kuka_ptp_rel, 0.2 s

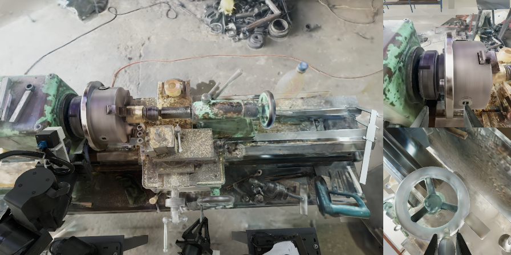R joints 100 133 77 -88 49 -79, 84 -52 967, 84 -38 -40, -1 71 -70, 17. L joints -27 42 50 -33 -25 -10, 268 256 1227, 93 1 -38, 0 -100 -1, 35. Camera 70 -24 1766, 39 -1 -92, -4 -100 -1

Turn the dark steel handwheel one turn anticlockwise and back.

R: PTP_REL {A1 0.94, A2 -11.03, A3 -9.23, A4 10.00, A5 1.60, A6 3.66}
R: GRIP(2.3)
L: GRIP(35.5)
